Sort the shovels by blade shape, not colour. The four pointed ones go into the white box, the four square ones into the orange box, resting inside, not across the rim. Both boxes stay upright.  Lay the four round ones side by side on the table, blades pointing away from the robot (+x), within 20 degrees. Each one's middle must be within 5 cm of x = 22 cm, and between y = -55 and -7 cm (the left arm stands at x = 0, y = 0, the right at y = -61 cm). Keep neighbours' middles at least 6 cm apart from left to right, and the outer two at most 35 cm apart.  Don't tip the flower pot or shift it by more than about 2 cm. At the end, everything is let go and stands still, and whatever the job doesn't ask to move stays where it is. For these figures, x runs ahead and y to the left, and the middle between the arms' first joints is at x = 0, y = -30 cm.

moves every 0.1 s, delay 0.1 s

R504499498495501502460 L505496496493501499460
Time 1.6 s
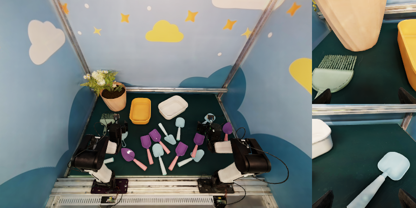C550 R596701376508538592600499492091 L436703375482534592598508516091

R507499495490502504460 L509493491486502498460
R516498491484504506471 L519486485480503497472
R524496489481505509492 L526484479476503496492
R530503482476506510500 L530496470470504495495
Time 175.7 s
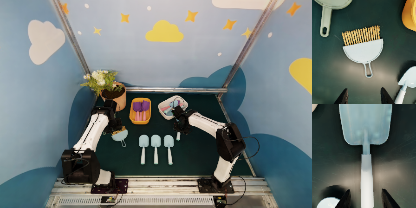C550 R548707360503598519597502476044 L441687347501598519595493531043

R505507496499500496500
R505507496499500496500
R504506497499500497500
R502505498
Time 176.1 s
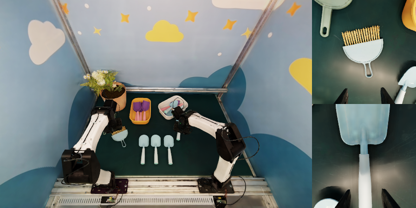C550 R549708360505598519597500476044 L441687347501598519595493531043

R501503499
R500503499
R500503499
R500503499
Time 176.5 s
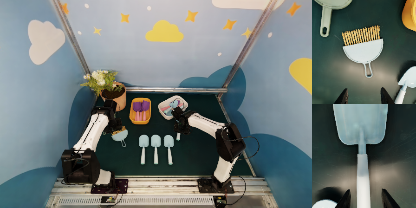C550 R550708359506598519597499476044 L441687347501598519595493531043

R500503499
R500502500
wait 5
R497509500
R494519499
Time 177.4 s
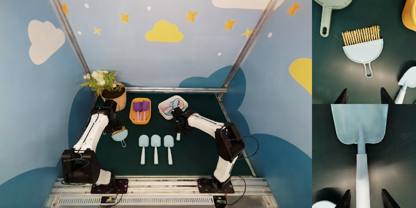C550 R550709359506598519597498476044 L441687347501598519595493531043

R495523499
R497522499
R498514502
R498509503
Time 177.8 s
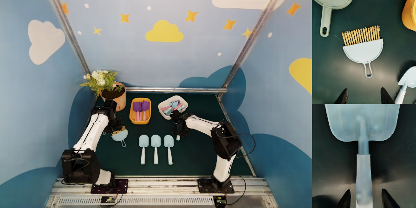C550 R549716358507598517597497477044 L441687347501598519595493531043

R498505503
R499504501
R500503501
R501503500
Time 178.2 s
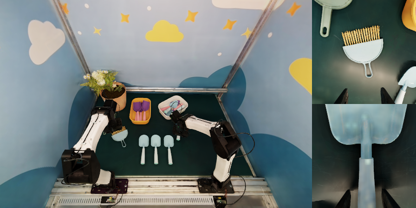C550 R548717359506598519597498477044 L441687347501598519595493531043

R501503499500501500465
R501503499500501500465
R501502499500500500481
R500501500500500500488
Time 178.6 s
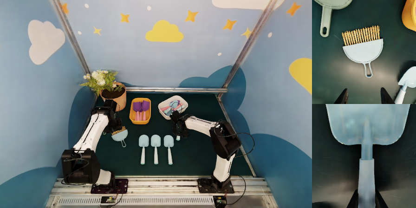C550 R548718359506598519597498477022 L441687347501598519595493531043

R500501500500500500488
R500501500500500500488
R501491498
R502481497
R502467496
R502453497
R500455500
R499463502503500502490
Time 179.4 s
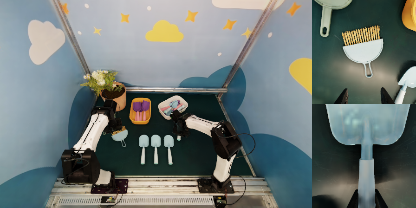C550 R549714358507598517597497477022 L441687347501598519595493531043

R501477499
R501484498
R500484500
R499484501
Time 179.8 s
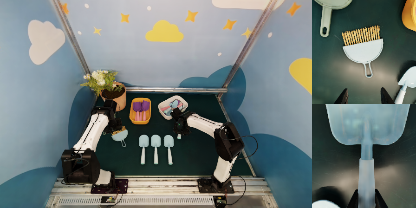C550 R549710358507598517597497477022 L441687347501598519595493531043

R498484503503500502490
R498487504503500502490
R498492503
hold
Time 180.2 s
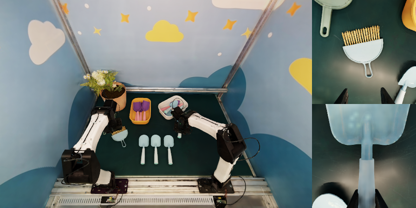C550 R549706358506598519597499477022 L441687347501598519595493531043

R500502500
R500502500
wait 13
R500501495500499500490
R501500490499497500490
R502501477499495500490
R502501463499492500490
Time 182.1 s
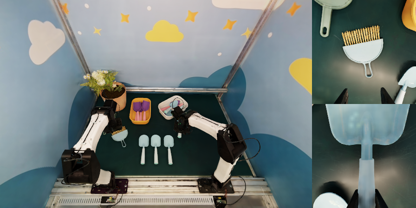C550 R549706358506598519597498477022 L441687347501598519595493531043

R501499455500491501490
R500497456501491502490
R500500458501492502490
R501504458500492502490
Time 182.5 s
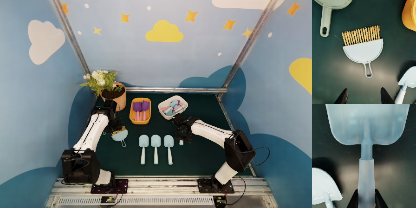C550 R550707344505598518599497485022 L441687347501598519595493531043

R501506457500493502490
R501507458500493502490
R501508460500494502490
R501508465500495502490
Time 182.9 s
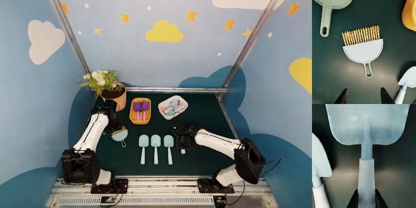C550 R550709330504598518600497494022 L441687347501598519595493531043

R501508472500497502490
R501509478500498502490
R501509482500498502490
R501509484500498501490
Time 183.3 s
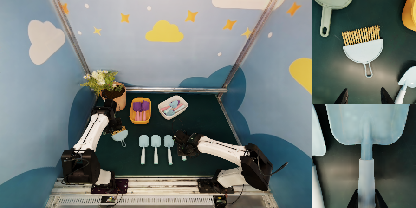C550 R550711322502598518600498499022 L441687347501598519595493531043

R501507487
R501507491
R502508494500499501490
R502509496
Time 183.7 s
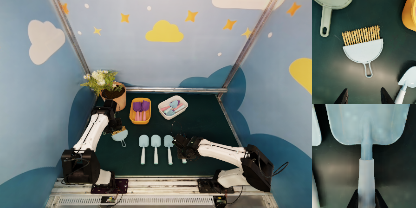C550 R550714319502598518600498501022 L441687347501598519595493531043

R502510496
R502511496
R502510496
R502508496
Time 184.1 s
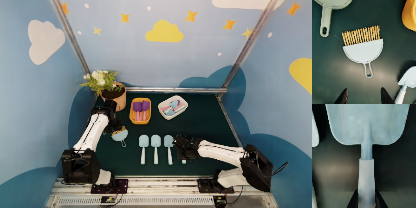C550 R550716319500598519600499501022 L441687347501598519595493531043

R502506496
R503506495
R504506495
R503505495
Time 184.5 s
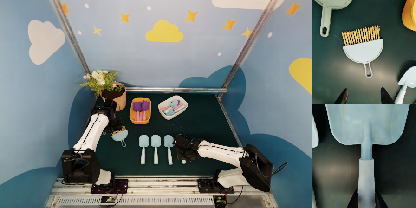C550 R550716319500598519600500501022 L441687347501598519595493531043

R502503497
R500501498
hold
hold
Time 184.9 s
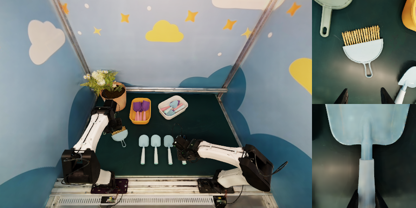C550 R551717318500598518600499501022 L441687347501598519595493531043

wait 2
R500500500500500501514
R500500500501500501514
R500500500500500500512
hold
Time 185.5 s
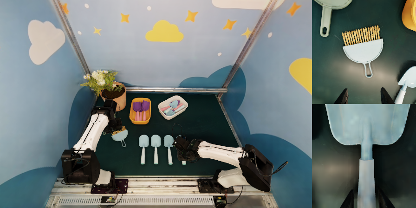C550 R551718318500598518600500501035 L441687347501598519595493531043

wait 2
R500484501
R500469501
R499455501
R499448501
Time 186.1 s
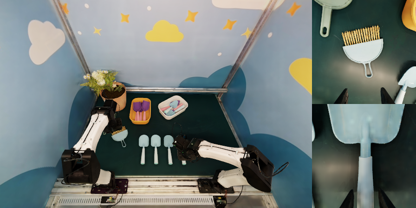C550 R550714318500598518600499501035 L441687347501598519595493531043

R504450498500500499525
R508453494498500498525
R509459493498500497514
R509463494498500497500
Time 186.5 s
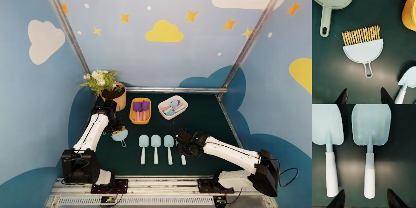C550 R548698320498598520600502501059 L441687347501598519595493531043

R508476494498500497500
R507487495498500498500
R506494495
R504495497
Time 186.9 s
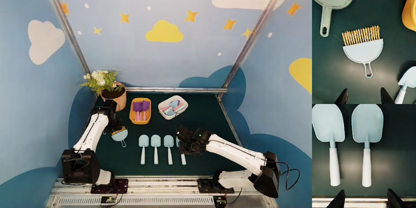C550 R550692319500598519600500501060 L441687347501598519595493531043

R502494499
R501494500
R500494500
R499495501
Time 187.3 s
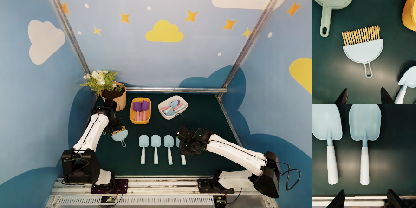C550 R550691318500598518600499502060 L441687347501598519595493531043

R499497501
hold
hold
hold
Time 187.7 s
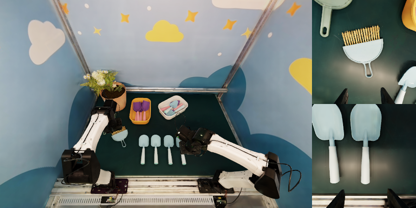C550 R550690318500598518600500502060 L441687347501598519595493531043

hold
hold
hold
hold
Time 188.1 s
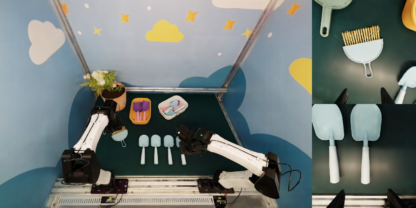C550 R550690318500598518600500502060 L441687347501598519595493531043

hold
hold
hold
hold
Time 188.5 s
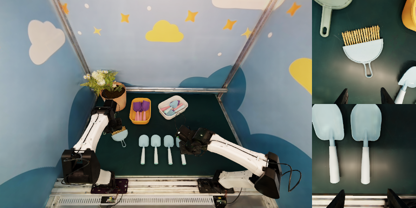C550 R550690318500598518600500502060 L441687347501598519595493531043

hold
hold
hold
hold
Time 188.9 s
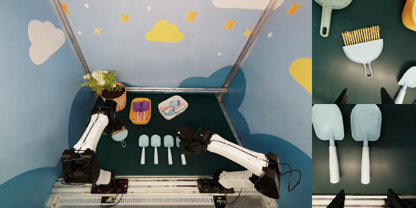C550 R550690318500598518600500502060 L441687347501598519595493531043

done
